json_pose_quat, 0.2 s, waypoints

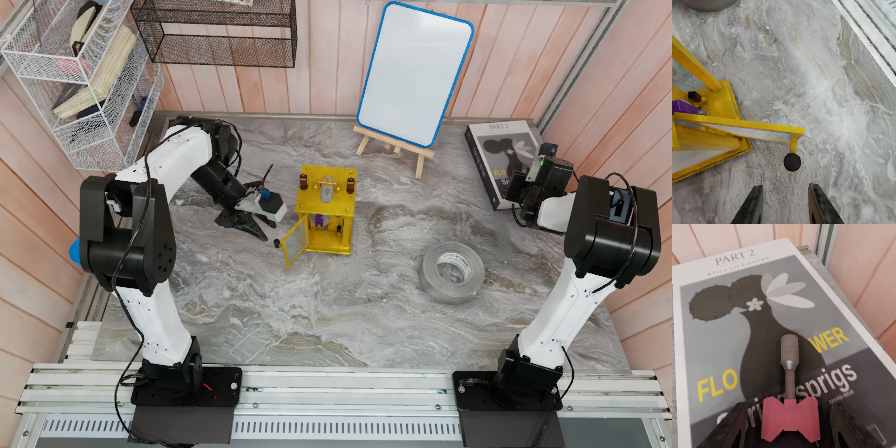R 486 -443 60, 81 -23 -54, -27 -96 -1, 52. L 274 167 145, -27 -58 -77, -90 44 -2, 29. Camera -151 41 839, 54 -2 -84, 1 -100 2
{"right": {"position": [0.486, -0.443, 0.060], "rotation": [0.063, 0.868, -0.123, 0.477], "gripper": 0.052}, "left": {"position": [0.274, 0.167, 0.145], "rotation": [0.285, 0.495, -0.799, 0.188], "gripper": 0.029}}

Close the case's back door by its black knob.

{"right": {"position": [0.471, -0.439, 0.100], "rotation": [0.065, 0.864, -0.123, 0.485]}, "left": {"position": [0.263, 0.154, 0.128], "rotation": [0.292, 0.499, -0.795, 0.183], "gripper": 0.030}}
